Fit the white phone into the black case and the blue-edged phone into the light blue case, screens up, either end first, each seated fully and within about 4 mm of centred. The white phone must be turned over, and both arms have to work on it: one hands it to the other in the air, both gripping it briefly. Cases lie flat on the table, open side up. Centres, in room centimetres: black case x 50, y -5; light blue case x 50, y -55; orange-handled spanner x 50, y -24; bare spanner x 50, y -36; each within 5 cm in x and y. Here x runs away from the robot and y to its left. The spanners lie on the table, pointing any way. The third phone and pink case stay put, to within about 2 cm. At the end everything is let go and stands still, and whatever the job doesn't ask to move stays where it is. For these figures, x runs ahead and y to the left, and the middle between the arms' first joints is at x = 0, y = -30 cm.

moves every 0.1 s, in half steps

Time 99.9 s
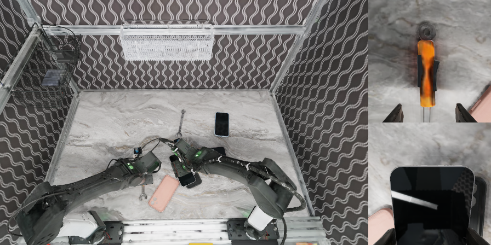C556 R501721339474593527589512544071 L460719328496594533599499513055

L495502497
hold
hold
hold
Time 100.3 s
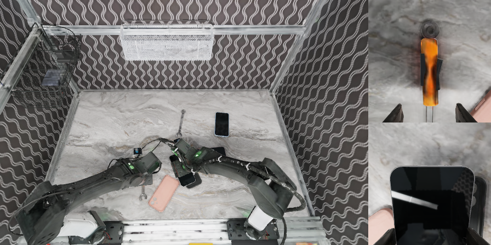C556 R501721339474593527589512543071 L459720327494594532599501513055

hold
R508500510
R514500521502500500490
R516506524
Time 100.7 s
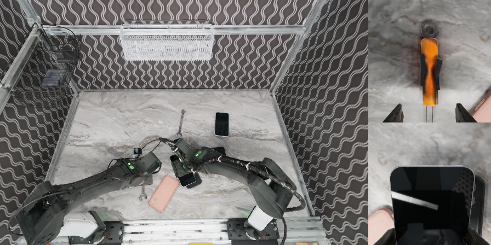C556 R502721340475593527590512542071 L459720327494594533599501513055

R514510521
R507514514 L499516506
R503516507 L498528512
R503516505 L498536512
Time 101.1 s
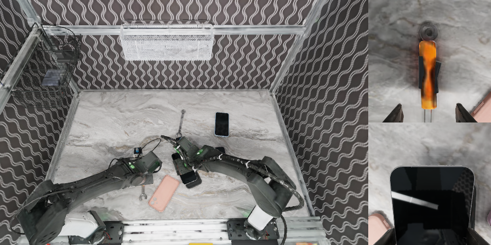C556 R504722342475593528590511542071 L459721329495594533599501514055

R505516503 L494542507
R504514503 L494542501
R504514503 L494538499
R502512502 L496534497
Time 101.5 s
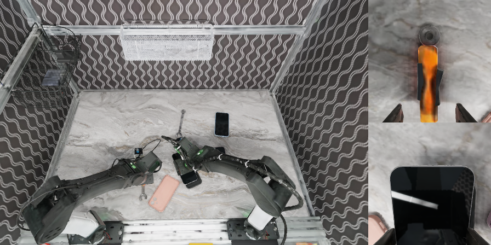C556 R504723342475593528590511542071 L459724330494594533599501514055

R502512500 L497532495
R504512501 L495532495
R504512501 L493534493
R504512501 L493528493
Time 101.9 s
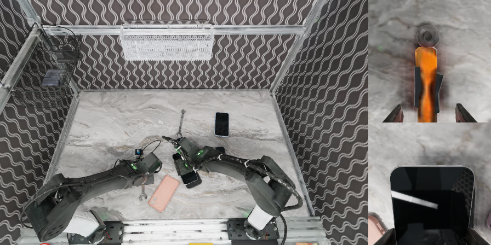C556 R504724342476593528590511542071 L459727330495594534599501514055

R502510500 L494522491
R502510500 L493518493
R502508500 L494516491
R502508500 L492518490
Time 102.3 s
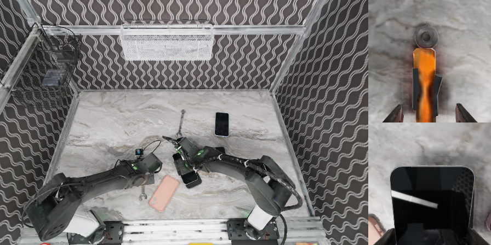C556 R505725343475593529590511542071 L460728331495594534599500514055

R502506500 L490518488
L492514490
L497508493
L502502498
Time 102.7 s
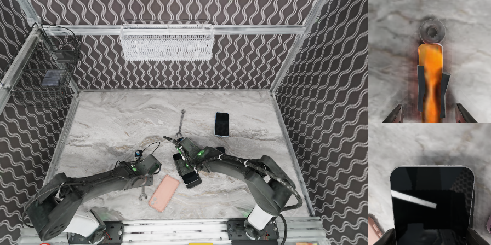C556 R505725343474592528589512543071 L458730330494594533599501513055

hold
hold
hold
hold
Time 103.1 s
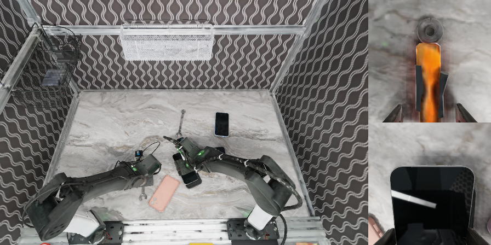C556 R505725343474592528589512544071 L459730330495594533599501513055

hold
L498502500500500500460
L498502500500500500460
L500500500500500500471
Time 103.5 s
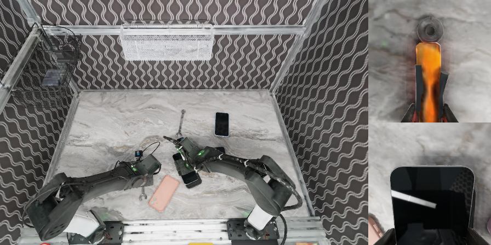C556 R505725343474592528589512544071 L459730329495594533599501513028

L500500500500500500480
L500500500500500500480
L500500500500500500480
L500484500
L500470500
L502444509
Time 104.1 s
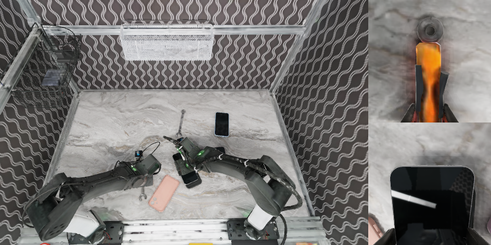C556 R505725343474592528589512544071 L458730329494595532599502513028

L504418519500502500490
R504502499500500498490 L518420553505508497490
R506502501 L527434579507512495490
R508502502501502496490 L527458587507516497490
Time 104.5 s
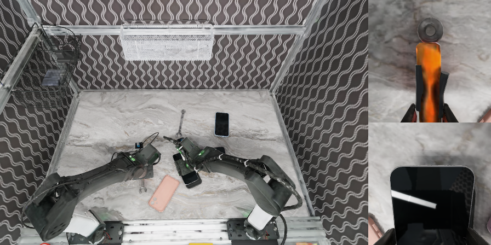C556 R505725343474592528589512543071 L459722336495595531599501511028

R510502500501502494490 L529476589502518500490
R513504498500502492490 L532478592504520499490
R517504497500502490490 L537472599507520495490
R520506494500502488490 L540468604509522494490
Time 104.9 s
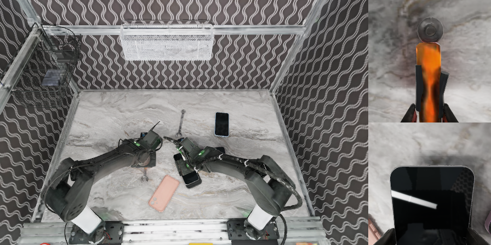C556 R506726343475593528590511543071 L462723348496596528600503504028

R522506490501502484490 L541468608509522494490
R527508489502502482490 L543468609511522494490
R531510486500502478490 L541470608511520494490
R536510483501504476490 L540470606509520494490
